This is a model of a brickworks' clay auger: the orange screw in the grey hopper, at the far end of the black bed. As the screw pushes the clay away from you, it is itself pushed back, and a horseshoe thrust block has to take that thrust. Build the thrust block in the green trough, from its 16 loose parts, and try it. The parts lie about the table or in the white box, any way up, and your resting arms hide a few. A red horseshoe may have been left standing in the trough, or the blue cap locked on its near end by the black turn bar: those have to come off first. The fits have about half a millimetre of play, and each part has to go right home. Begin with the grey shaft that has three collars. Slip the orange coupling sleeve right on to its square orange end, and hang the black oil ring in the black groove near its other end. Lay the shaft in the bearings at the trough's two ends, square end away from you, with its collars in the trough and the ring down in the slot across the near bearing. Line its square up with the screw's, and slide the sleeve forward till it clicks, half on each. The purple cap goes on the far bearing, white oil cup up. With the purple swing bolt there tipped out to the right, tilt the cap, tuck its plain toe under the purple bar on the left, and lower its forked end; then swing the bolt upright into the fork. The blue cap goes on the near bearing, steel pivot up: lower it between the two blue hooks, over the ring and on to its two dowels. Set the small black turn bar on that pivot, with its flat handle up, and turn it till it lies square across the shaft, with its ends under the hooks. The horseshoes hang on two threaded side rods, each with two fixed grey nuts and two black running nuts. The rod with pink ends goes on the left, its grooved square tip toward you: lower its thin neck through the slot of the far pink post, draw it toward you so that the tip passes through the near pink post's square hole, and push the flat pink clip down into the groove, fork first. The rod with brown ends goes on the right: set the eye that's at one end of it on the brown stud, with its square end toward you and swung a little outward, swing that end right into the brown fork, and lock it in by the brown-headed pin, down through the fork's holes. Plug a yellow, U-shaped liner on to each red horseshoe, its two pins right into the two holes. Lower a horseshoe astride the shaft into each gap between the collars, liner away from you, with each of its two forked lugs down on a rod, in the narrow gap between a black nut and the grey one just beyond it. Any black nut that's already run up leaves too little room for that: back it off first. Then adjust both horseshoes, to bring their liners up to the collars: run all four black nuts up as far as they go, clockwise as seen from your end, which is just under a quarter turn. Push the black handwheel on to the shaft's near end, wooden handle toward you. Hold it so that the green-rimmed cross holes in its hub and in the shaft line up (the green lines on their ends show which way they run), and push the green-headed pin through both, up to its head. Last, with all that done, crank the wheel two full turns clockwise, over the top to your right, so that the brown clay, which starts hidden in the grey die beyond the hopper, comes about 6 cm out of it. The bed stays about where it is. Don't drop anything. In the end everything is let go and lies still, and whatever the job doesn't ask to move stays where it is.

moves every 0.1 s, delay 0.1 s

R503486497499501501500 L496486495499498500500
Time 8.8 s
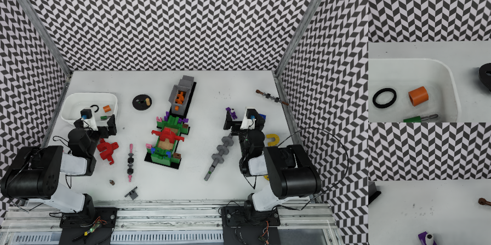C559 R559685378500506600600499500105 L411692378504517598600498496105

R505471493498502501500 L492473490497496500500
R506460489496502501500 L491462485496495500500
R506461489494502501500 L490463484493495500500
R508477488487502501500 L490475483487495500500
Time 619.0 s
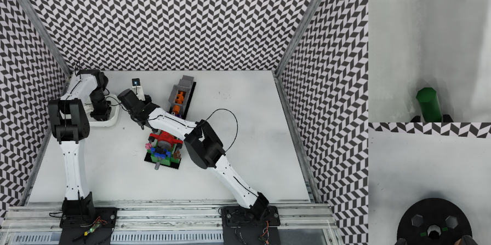C559 R449696404485553584599501517043 L408718381501596472501528596017

L500491504504500499500
L500491504504500499500
L500492504503500499500
L500492504
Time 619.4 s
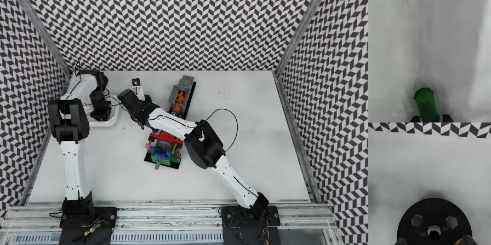C559 R449696404485553584599501517043 L408718382501596474501526596017

L500493503
L500495502
L500496502
L499497502
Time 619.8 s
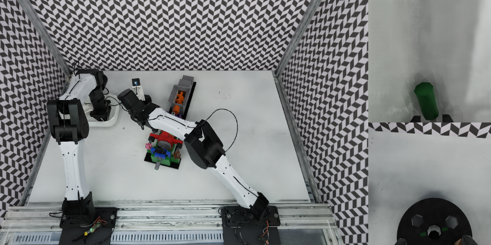C559 R449696404485553584599501517043 L408717382501597475501525597017

L500498502
L500499501
hold
L500501497
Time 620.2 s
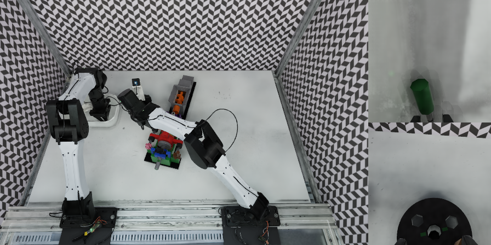C559 R449696404485553584599501517043 L408716383502597476501524597017

L500501497
L500501497
L500502498
L500502498
L500502499
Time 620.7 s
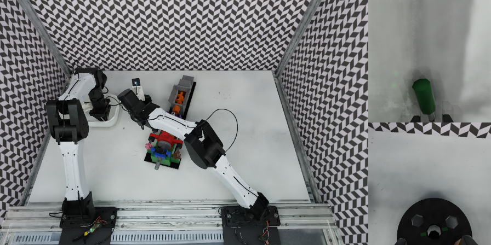C559 R449696404485553584599501517043 L408716383502597476501524597016

L500502499
L503502498499500501494
L506502498499500501494
L508502498
L508502497
L511503497498500501500
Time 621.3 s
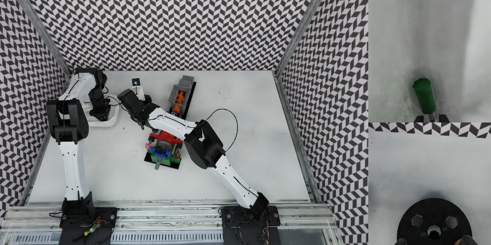C559 R449696404485553584599501517043 L408716383501597476501524597011

L511504496497499501500
L509505496497499501500
L506508497497499500500
L504511498496499500500
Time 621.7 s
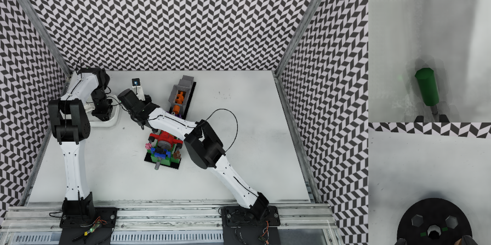C559 R449696404485553584599501517043 L410716382501597474502526597011

L504512498496499500500
L504513498496499501500
L502515498497499500500
L501514498497499500500
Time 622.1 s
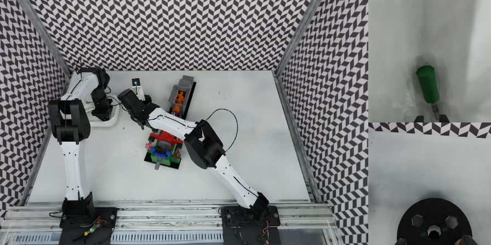C559 R449696404485553584599501517043 L410715382501597474502526597011

L501514499497499500500
L502514499497499500500
L502514499497499500500
L502514499497500500500
L502514499497500500500
L503514499497500500500
L502513499
L501508500
L500500500
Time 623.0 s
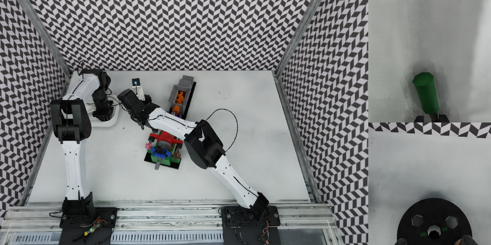C559 R449696404485553584599501517043 L410718381501596471502529596011

L500500500
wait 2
L500498503503500500500
L500496505506499500500
L500495505506499501500
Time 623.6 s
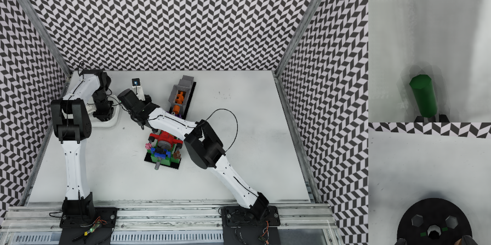C559 R449696404485553584599501517043 L410719382501596472502528596011

L501495506508499501500
L500495507509500501500
L500495509511500500500
L500495511512500500500
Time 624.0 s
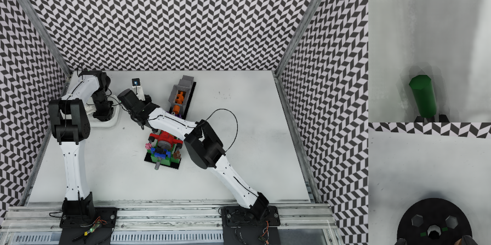C559 R449696404485553584599501517043 L410719382502597476501524597011

L500495513513500501500
L500495515514500501500
L500495517515500501500
L500495518515500501500
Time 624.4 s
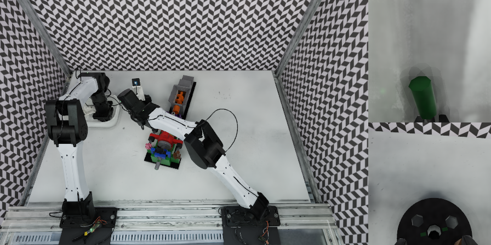C559 R449696404485553584599501517043 L410719383502599484500516599011

L500498517514500501500
L500500517513500501500
L500500516511501501500
L500500514509501501500
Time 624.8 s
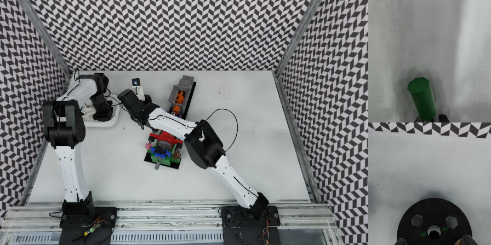C559 R449696404485553584599501517043 L410719384501600490500510600011

L500500513508501501500
L500500500500500500500
hold
hold
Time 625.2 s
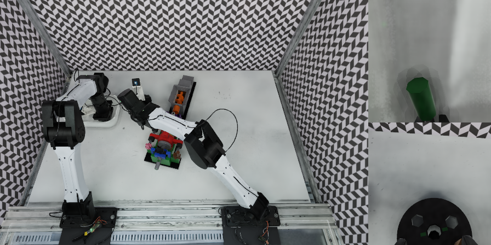C559 R449696404485553584599501517043 L410719385501600491500509600011

hold
R500500500500500500540 L500500500500500500489
R500500500500500500540 L500500500500500500489
R499500500500500500540 L500500500500500500495
R500500500500500500522
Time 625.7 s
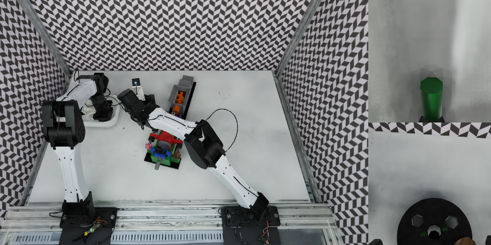C559 R449696404485553584599501517093 L410719385501600491500509600005

R501504506501501501512
R503507512502502501500
R502512514503502501500
R500518514503501501500
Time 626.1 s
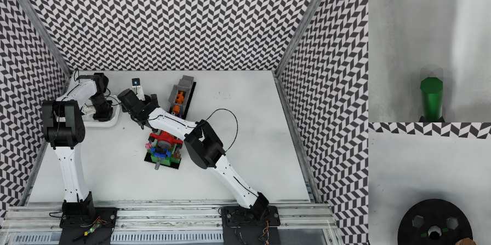C559 R449696404485552584599502516104 L410719385501600491500509600005

R499528515
R499538514
R498544511499500497500
R498546510498500496500
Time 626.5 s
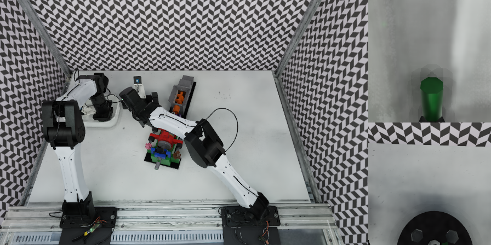C559 R449699408485550586599503515104 L410719385501600491500509600005

R497539509499500497500
R496532509
R497528508
R497528505
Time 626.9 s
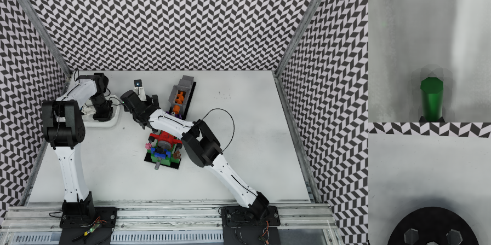C559 R449703409485550586599503515104 L410719385501600491500509600005

R497529503499499497500
R496531501498499497500
R496534500497498496500
R496533500497498496500
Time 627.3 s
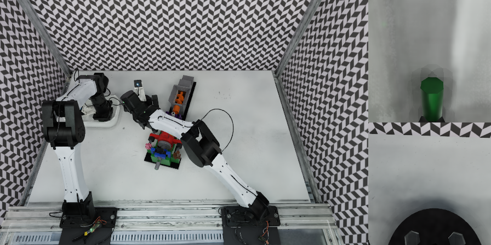C559 R448704410485549586599503515104 L410719385501600491500509600005

R497531500497499497500
R497529500498499497500
R498528500498499497500
R498528500498499497500
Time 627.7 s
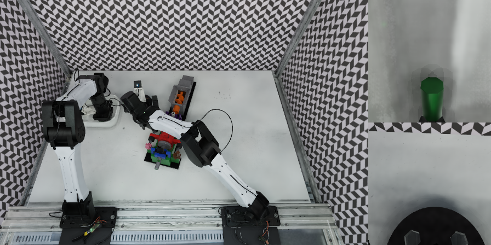C559 R448705410485550586599502516104 L410719384501600491500509600005

R498528500498499497500
R498528500498499497500
R499525500498499497500
R499516500
R499503501
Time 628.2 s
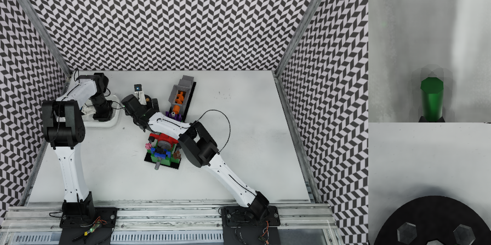C559 R448713409487552584599499516104 L410719384501600491500509600005

R498494501
R498493501
R499494501
R500496501
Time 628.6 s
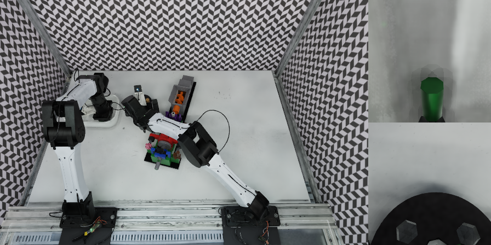C559 R448713410486552584599500517104 L410719384501600491500509600005

R500497500
R500497500
R500497500
R501498500
R500498500
R500498500
R500498500
R500498500
hold
R500498500
R500498500
R500498500
R500498500500500500460
R500498500500500500460
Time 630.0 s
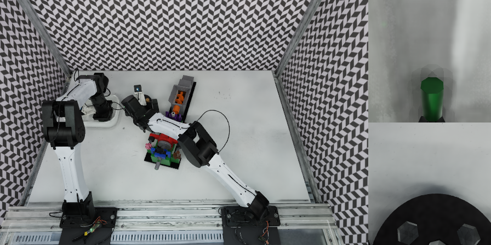C559 R448712410486552584599500517094 L410719384501600491500509600005

R500498500500500500460
R500498500500500500460
R500498500500500500460
hold
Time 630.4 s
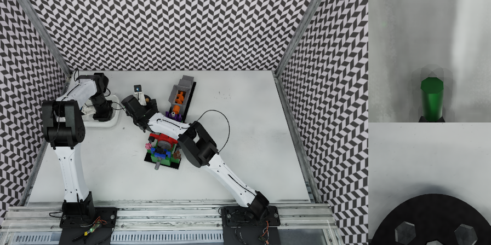C559 R448712410486552584599500517094 L410719384501600491500509600005

hold
hold
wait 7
R502484498 L500491502
R503469497 L499482504
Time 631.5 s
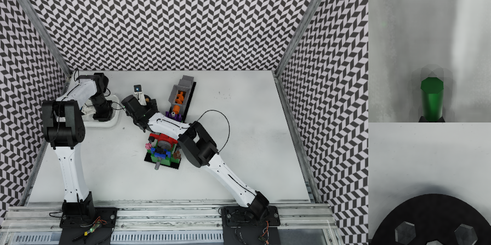C559 R448712410486552584599499517094 L410718385501600491500509600005

R504462496 L499475506
R503458496 L498475504
R502468498 L499483499
R501481499 L499490496496500500496
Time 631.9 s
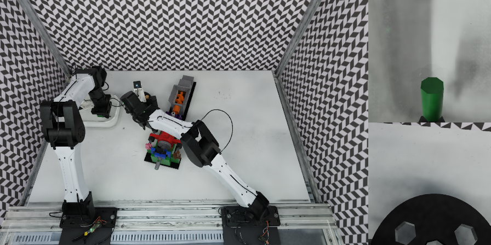C559 R449702409486552584599500517094 L410710388501600494500506600005

R502493499 L500494496496501500496
R502498498 L500494498497501500496
R501497499 L499494498
R501496499 L499495499
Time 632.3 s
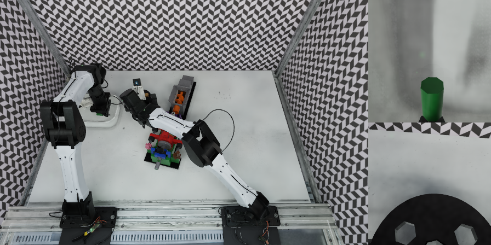C559 R449702409486552584599499517094 L410708388501600493500507600005

R502497500 L500498498
R501496500
R501497500
R501498499
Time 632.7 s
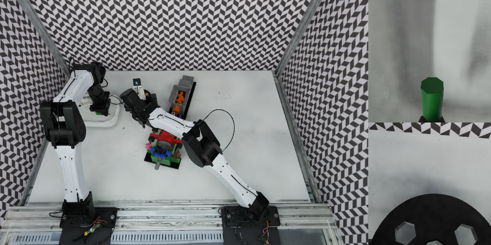C559 R449701409486552584599500517094 L410707388501600492500508600005

hold
R501502500
R501503500
R501503500
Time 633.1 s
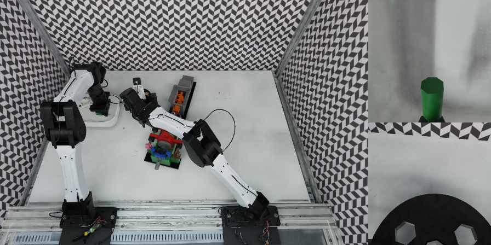C559 R449700409486552584599500517094 L410708388501600491500509600005

R501504500
R500502500
hold
hold
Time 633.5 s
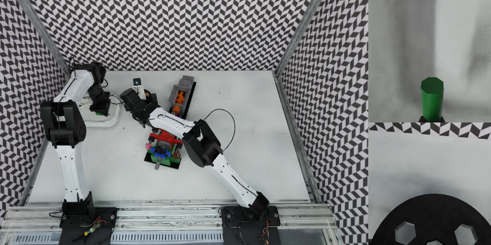C559 R449701409486552584599499517094 L410707388501600491501509600005

hold
L499490501
L499479502
L502466495502502498496
L504460485502503497496
L507459469506509494496
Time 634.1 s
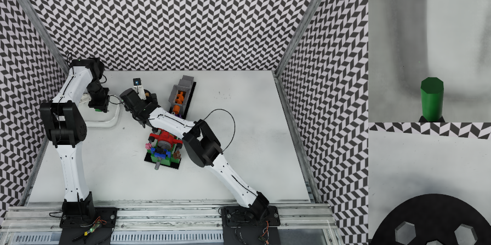C559 R449701409486552584599499517094 L411702387503600492503508600005

L509452461513514492496
L511450459519517490496
L512453470524519490496
L513465476524520489496
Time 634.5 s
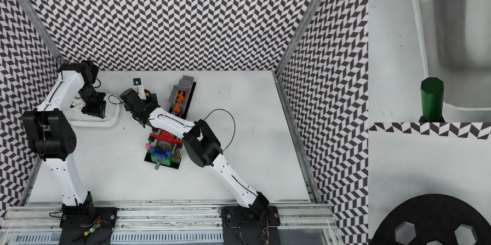C559 R449701409486552584599499517094 L413690373509600500517498599005

L514474477523521489496
L515479476522522489496
L515479477523522489496
L516479478524522489496
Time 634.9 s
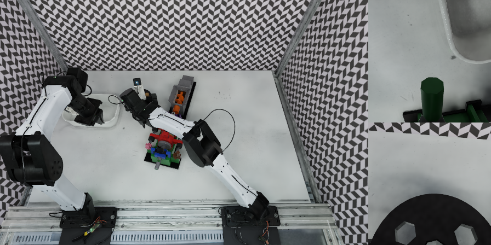C559 R449701409486552584599499517094 L417684360523596514537478591005

L516481478523522489496
L516484479523522489496
L517486479523522489496
R500502500 L517488480523523489496
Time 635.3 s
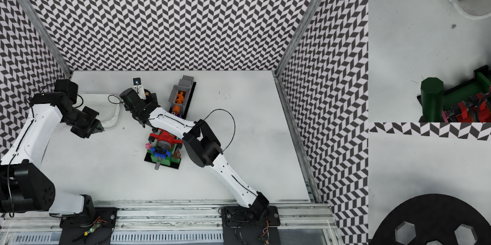C559 R449700409486552585599500517094 L421681350536591522550461577005

R500502500 L518488480524523489496
R500502500 L518490481524523488496
R500502500 L518492481524523488496
R500502500 L519493481523523488496
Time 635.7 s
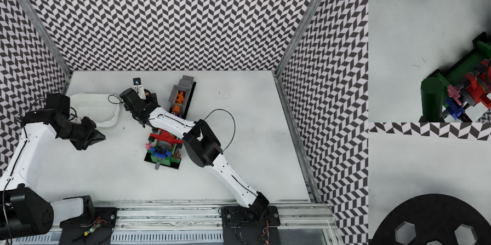C559 R449700409486552585599500517094 L424681342549583527557446562005

R500502500 L520495480522524487496
R500502500 L520496481523524487496
R500502500 L519496481523524487496
R500502500 L520498482523523487496
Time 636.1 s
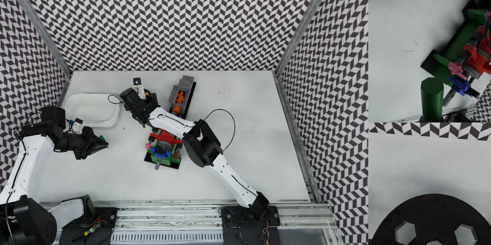C559 R449700409486551585599500517094 L429683335564572527561431538005

R500502500 L520499483523523486496
R500502500 L520501484523523486496
R500502500 L519501485523522485496
R500502500 L518502486523522485496
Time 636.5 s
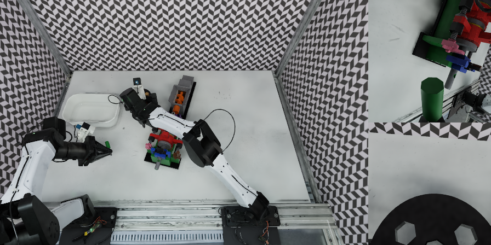C559 R449700409486551585599500517094 L433685330576561522559421517005

R500502500 L518503486523522485496
R500502500 L519503487524522485496
R500502500 L520503487524522485496
L519503489524520485496
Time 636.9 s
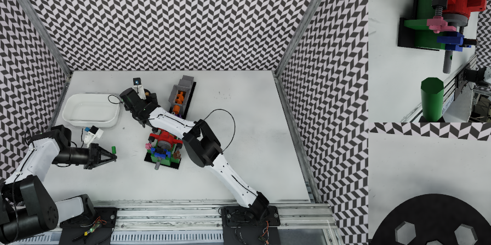C559 R449700409486551585599500517094 L437689326587547511549413490005

L517503491522517486496
L514501492519514488496
R500502500 L511500496517510490496
L509500498515508491496
